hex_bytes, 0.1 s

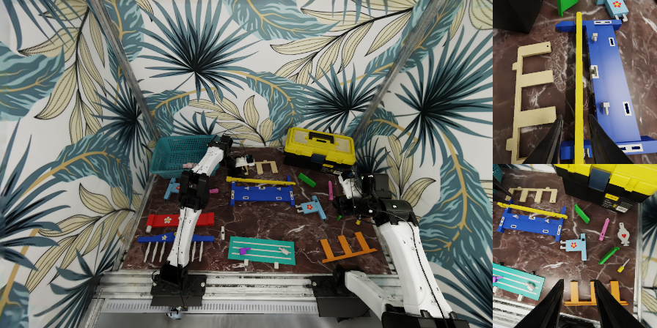R 366 657 354, -8 84 54, 99 -1 16, 46. L 8 822 602, 65 76 -3, -4 0 -100, 37. Camera 893, 2 78 63, 100 -2 0

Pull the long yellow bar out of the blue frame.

8008008008008008008278008008008008008009CA
